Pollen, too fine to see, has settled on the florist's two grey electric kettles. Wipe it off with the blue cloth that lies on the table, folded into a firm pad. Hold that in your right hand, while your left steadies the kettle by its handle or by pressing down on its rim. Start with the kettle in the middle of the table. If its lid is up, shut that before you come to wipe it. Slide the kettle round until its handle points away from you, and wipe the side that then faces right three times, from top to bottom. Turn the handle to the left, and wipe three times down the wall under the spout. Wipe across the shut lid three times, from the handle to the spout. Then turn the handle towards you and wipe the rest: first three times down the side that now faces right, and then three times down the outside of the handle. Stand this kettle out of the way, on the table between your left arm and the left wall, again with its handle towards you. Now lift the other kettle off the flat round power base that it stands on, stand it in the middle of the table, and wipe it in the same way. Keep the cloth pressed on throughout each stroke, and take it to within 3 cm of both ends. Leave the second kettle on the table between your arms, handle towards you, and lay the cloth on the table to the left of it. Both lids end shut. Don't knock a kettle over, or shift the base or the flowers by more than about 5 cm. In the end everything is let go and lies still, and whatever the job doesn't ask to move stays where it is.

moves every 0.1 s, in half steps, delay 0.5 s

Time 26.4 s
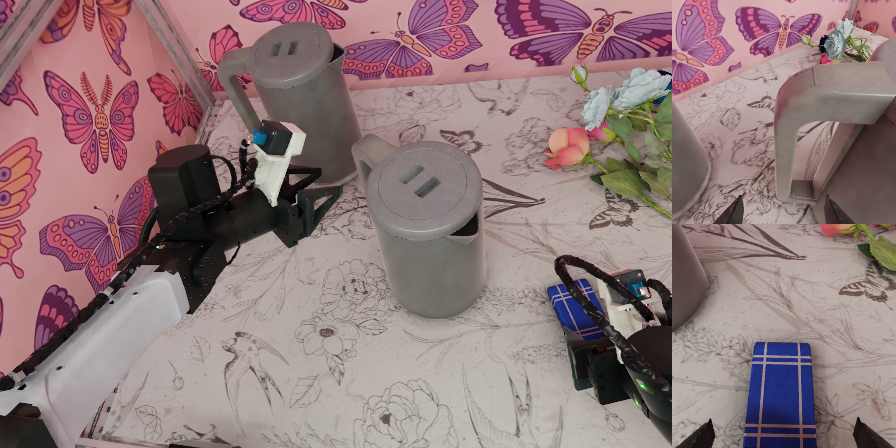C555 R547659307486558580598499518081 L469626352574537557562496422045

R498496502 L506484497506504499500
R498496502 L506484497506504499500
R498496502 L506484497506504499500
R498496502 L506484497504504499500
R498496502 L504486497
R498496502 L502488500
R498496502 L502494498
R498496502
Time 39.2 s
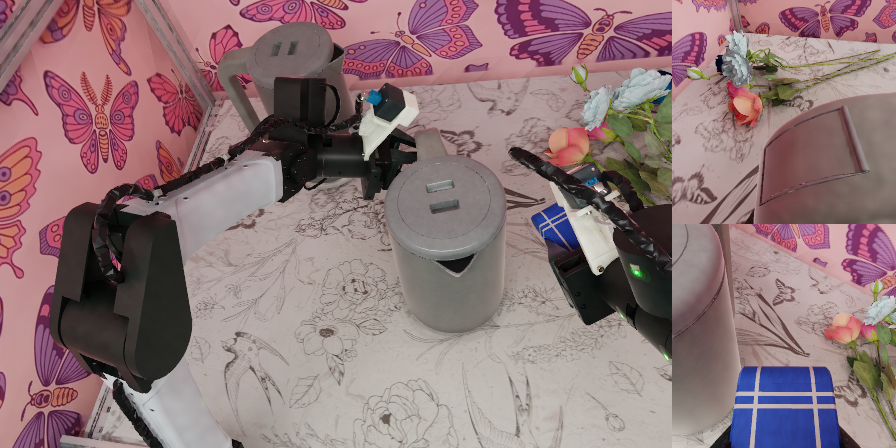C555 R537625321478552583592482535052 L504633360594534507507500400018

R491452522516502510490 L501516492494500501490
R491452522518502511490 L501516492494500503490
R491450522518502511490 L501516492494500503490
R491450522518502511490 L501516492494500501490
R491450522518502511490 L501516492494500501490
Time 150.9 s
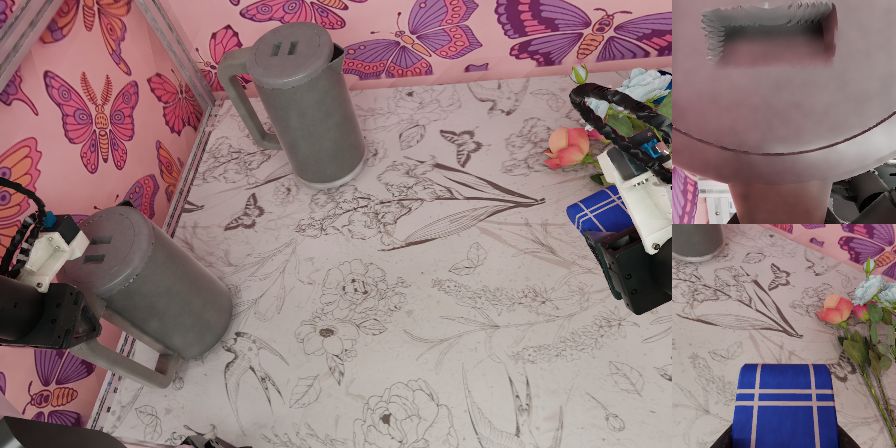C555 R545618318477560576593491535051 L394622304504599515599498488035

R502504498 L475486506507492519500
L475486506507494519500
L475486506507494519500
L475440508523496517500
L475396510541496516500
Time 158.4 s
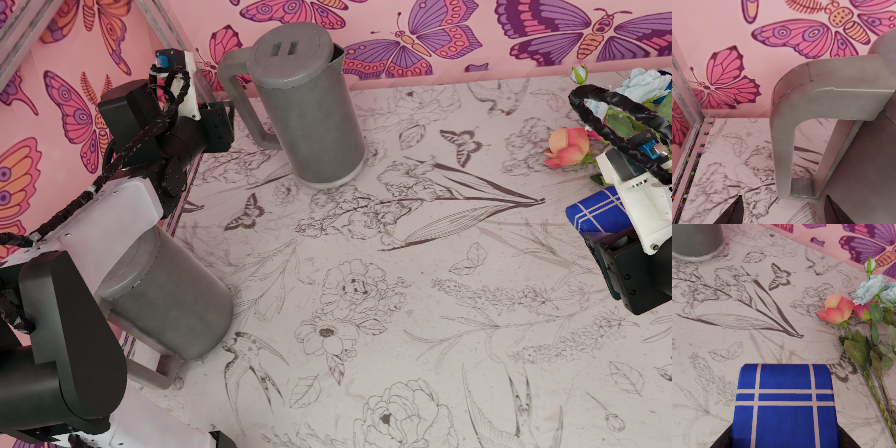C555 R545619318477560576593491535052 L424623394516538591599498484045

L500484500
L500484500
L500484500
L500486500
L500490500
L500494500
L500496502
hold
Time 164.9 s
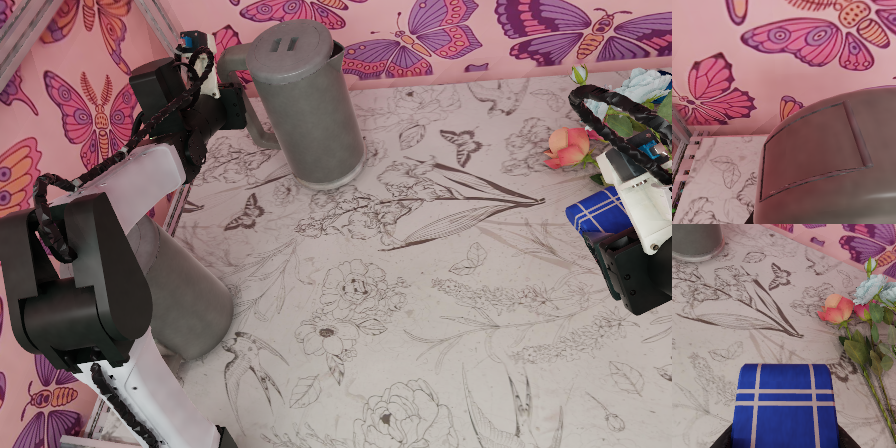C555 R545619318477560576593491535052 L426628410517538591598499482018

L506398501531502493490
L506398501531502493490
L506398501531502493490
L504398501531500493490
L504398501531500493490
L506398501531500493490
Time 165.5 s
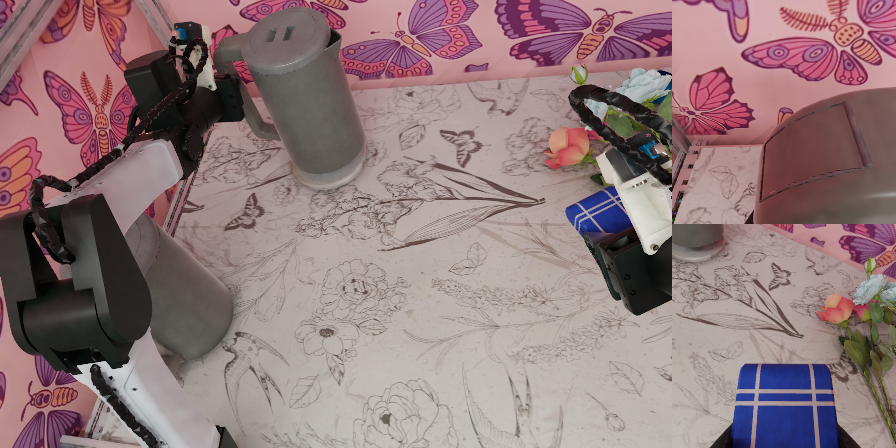C555 R545619318477560576593491535052 L427625411518536592598498481018

L504398501532500495490
L504398501532500495490
L502398502532500495490
L502398502532500495490
L524406486524512498490
L548414468518524501490
L567408451516536501490
L586406440516546499490
L577416449516540497490
L584440444514542496490
L586468440508544497490
L569482449506536497490
L572496442501540496490
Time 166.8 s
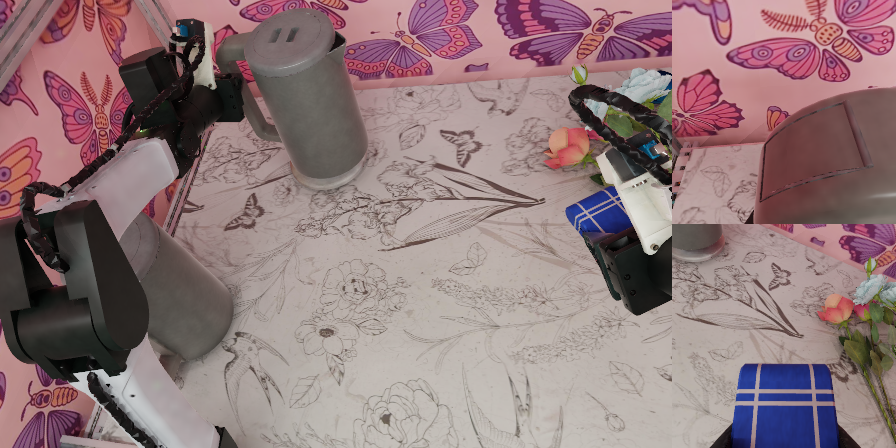C555 R545619318477560576593491535052 L430622408525537589596498473018

L579500435501542496490
L568498441501536496490
L576496433501540496490
L584496430501546494490
L571496436501540494490
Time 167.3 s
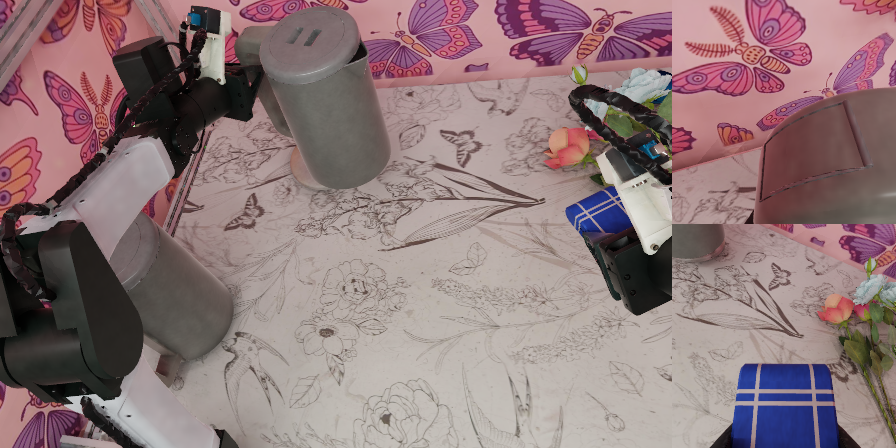C555 R545619318477560576593491535052 L444616400546535581587498451018

L576504429497544492490
L581510422495546493490
L570512428493540493490
L576514419491544491490
L581516412489548492490
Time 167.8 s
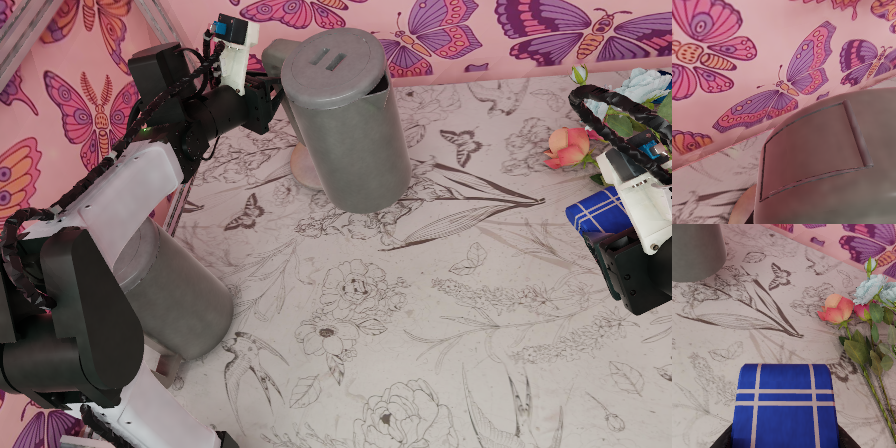C555 R545619318477560576593491535052 L456617393561535571576498435018

L566514421489542492490
L571516414487544492490
L577516409484548490490
L564514417484542490490
L571514410484546490490
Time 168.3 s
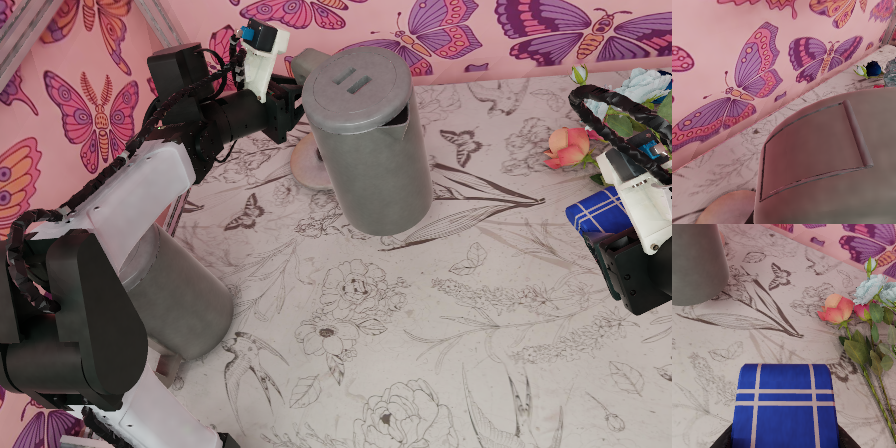C555 R545619318477560576593491535052 L467618387574535557562498421018

L574514405482550489490
L562512415482544489490
L567516410480548489490
L568522408478550487490
L558526418476544490490
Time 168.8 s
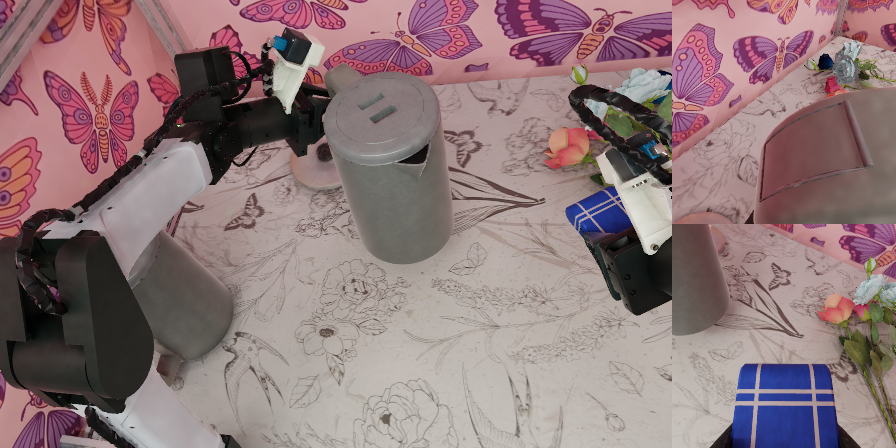C555 R545619318477560576593491535052 L478619379583536543547498412018

L559546414470546491490
L561564409466548491490
L550566417466542491490
L552568409464546491490
L555566400462548490490
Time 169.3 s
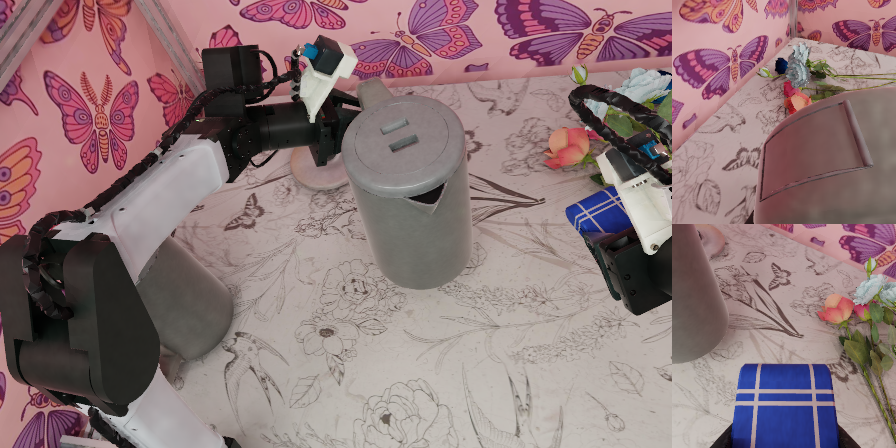C555 R545619318477560576593491535052 L490618369591534525526501403018

L546556406462544490490
L533562426465534495490
L514564449469522499490
R486500500504502499490 L505570467474514502490
R474498500508504497490 L502576473476510504490
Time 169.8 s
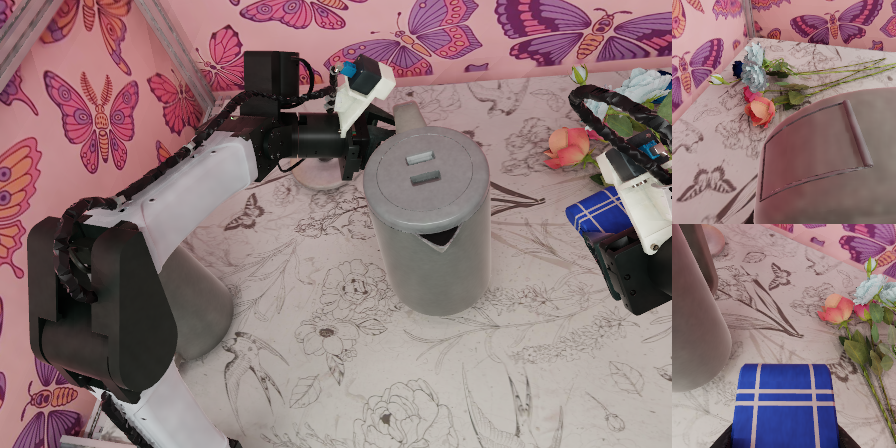C555 R545619318477560576593491535052 L501624362593535507508500400018

R478498503508504497490 L502568471474508504490
R479498507508508499490 L500570474475506506490
R484500513510510498490 L498572474475506508490
R480500511510510498490 L497580478477504510490
R483500511510510498490 L497584480480504511490
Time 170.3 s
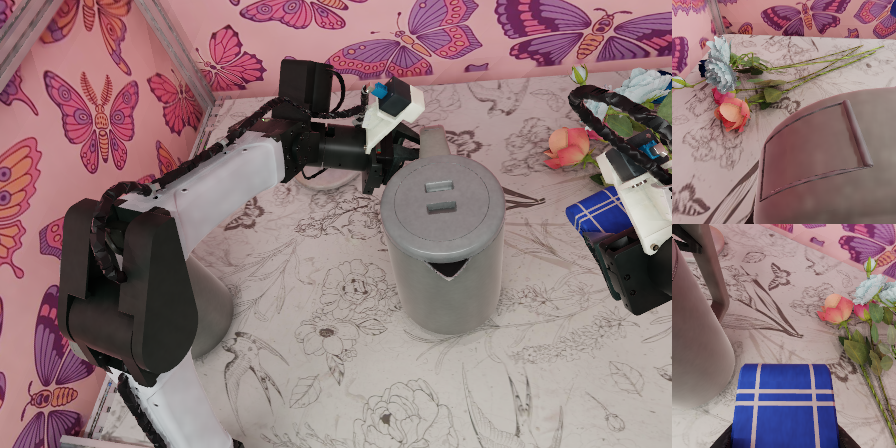C555 R544619317477560577593490535052 L506630359593537499498502400018

R486496512510512500490 L497582478480504511490
R488496512510512500490 L496580476481504511490
R483496511510510500490 L496578476481506511490
R483498511510510498490 L496578474481506511490
R485498510508510499490 L496578474481506511490
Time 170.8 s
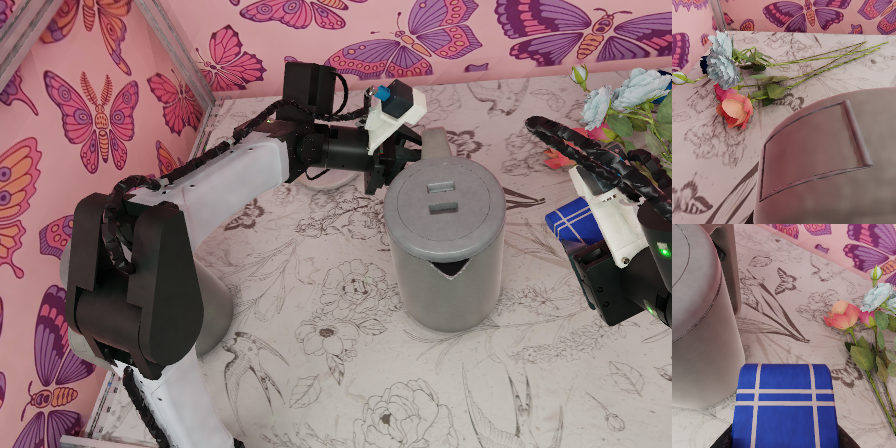C555 R539619317479558579593486535051 L506632360593537499499502400018

R493498509506510501490 L494578475483506511490
R500496510506508501490 L494578475483506511490
R500494510507508503490 L494578475483506511490
R499496508504506501490 L494578475483506511490
R499498506504506501490 L494578475483506511490
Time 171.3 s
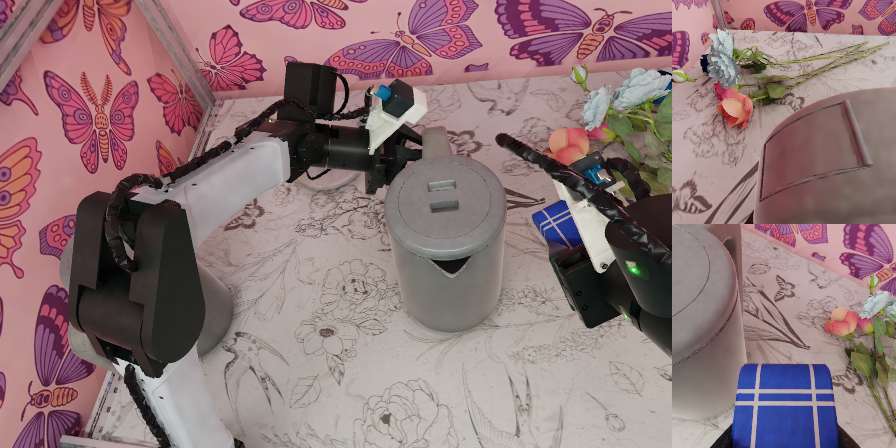C555 R535619317481555581593483533051 L506633360593537499499501400018

R499498506504504501490 L496576474483506511490
R499498506504504501490 L496572474484504513490
R499498506 L496570472486504512490
R499498506 L496568472486504512490
R499498506 L496568472486504512490
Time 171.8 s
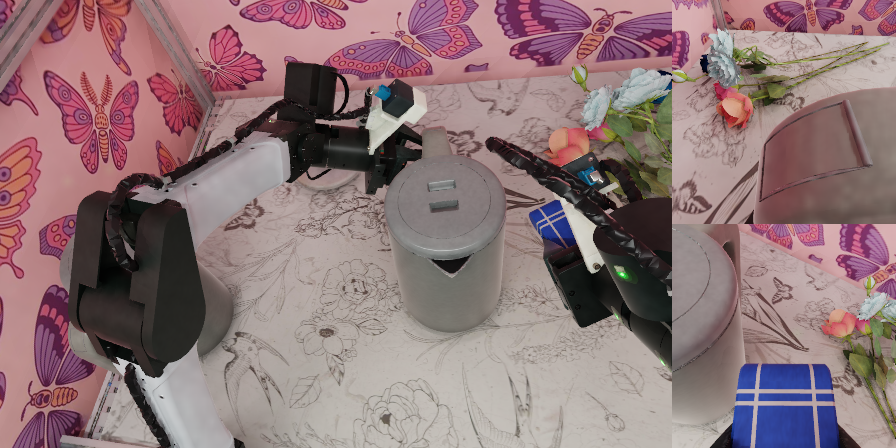C555 R535619317483554582594483531052 L506633360593537499499500400018

R499498504 L496568472486504512490
L496568472486504512490
L496570472486504514490
L496568474486504514490
R498504500 L494564475488502514490
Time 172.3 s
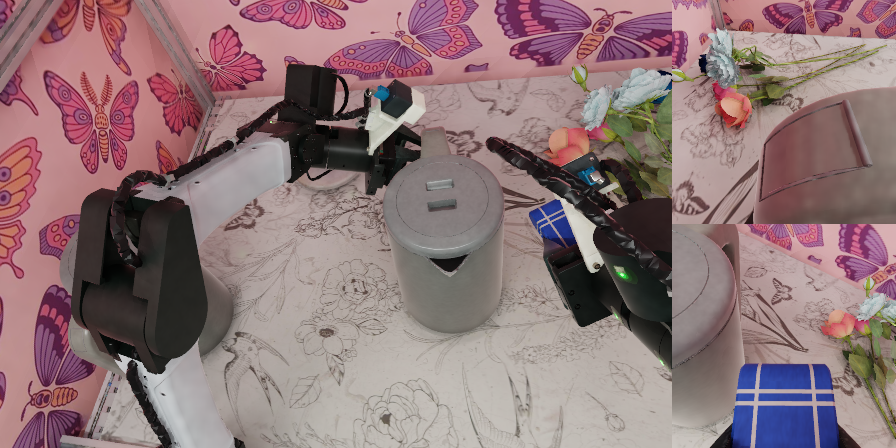C555 R535619318483554583594483530052 L506634361593536498499499400018

R498504500 L494564475488502514490
L494564475488502514490
L494566475488502514490
L494564475488502514490
R471498511498496502490 L493554493496500513490
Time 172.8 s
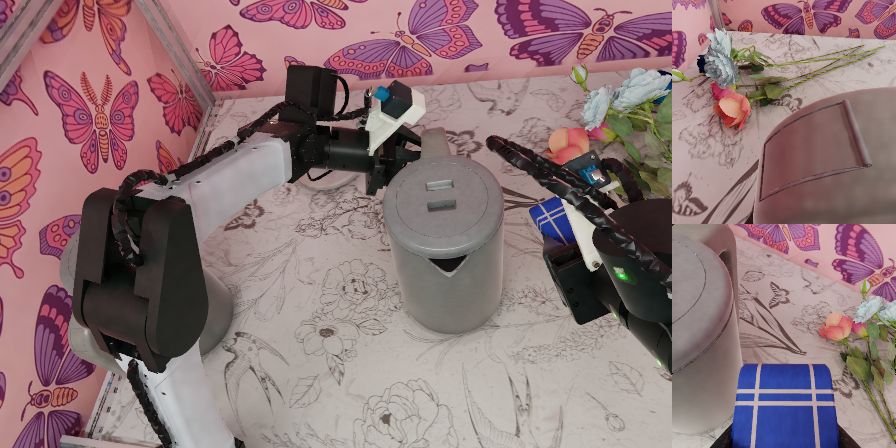C555 R535618318484553583594483529052 L506634360593536498498499400018

R443496523496492503490 L491546509506496511490
R437492526497492505490 L492542515508494511490
R433478515500488512490 L496540513508496511490
R433472500503482520490 L500540510507496509490
R438500494503480522490 L500540510507496509490
R442530493501478520490 L500540510508496511490
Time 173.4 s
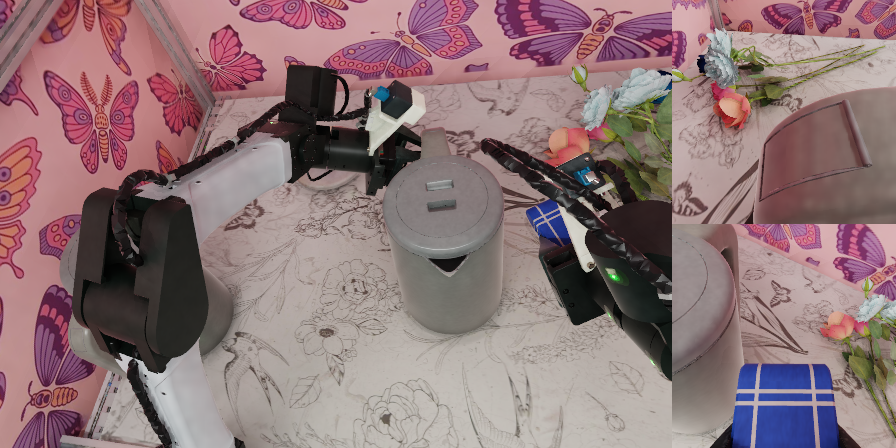C555 R534620319484554583594483530052 L506634360593536498498499400018

R442536493501478518490 L500540512508496511490
R444552489495474519490 L500540512508496511490
R447564488489472522490 L498540512508496511490
R447560486487472522490 L498540512508496511490
R449570484483470523490 L498540512508496511490
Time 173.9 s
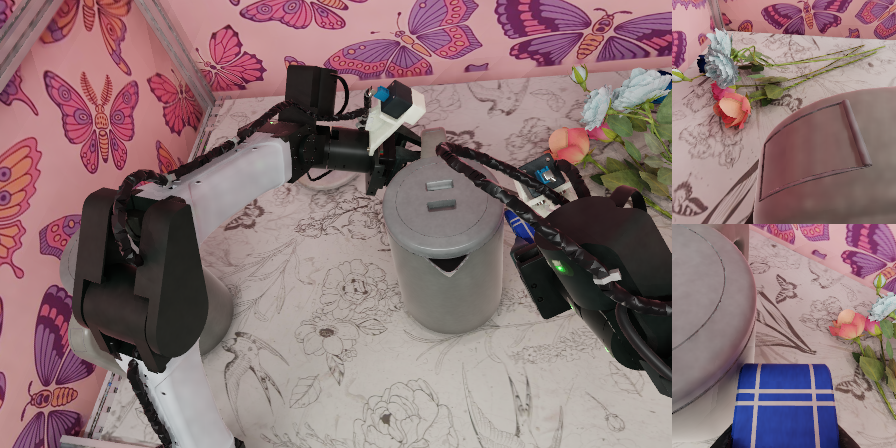C555 R530623321486556582594482528051 L506634361593536498498499400018

R451570485486472527490 L498540512508496511490
R451556485488472524490 L498542512508496511490
R451562485486472527490 L498542512508496511490
R454560491488476528490 L498542512508496511490
R454544491490476526490 L498542512508496511490
